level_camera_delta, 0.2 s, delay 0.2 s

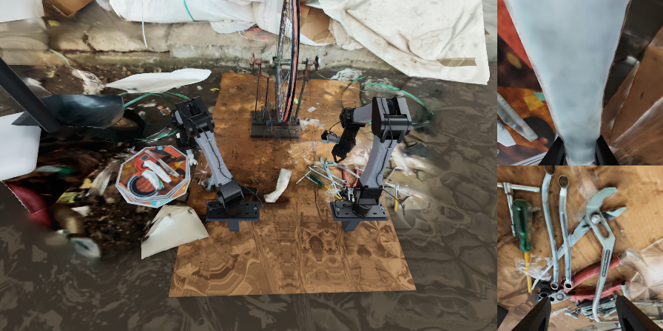R 437 927 796, 0 100 -1, 64 1 77, 63. L -303 985 874, -6 100 5, 94 4 34, 28. Camera 1057, 0 78 62, 100 0 0

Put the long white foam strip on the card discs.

R500500500500500500499 L451503472496471492496
